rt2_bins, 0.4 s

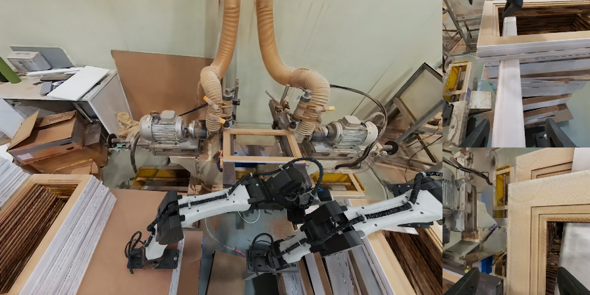R 122 -616 323, 39 -46 -80, -90 0 -44, 78. L 98 -332 303, -16 -89 -44, -98 17 1, 59. Camera -111 -9 849, 66 -2 -75, 1 -100 3

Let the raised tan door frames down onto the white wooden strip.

0 117 143 166 114 135 120 1 153 162 156 129 129 128 46
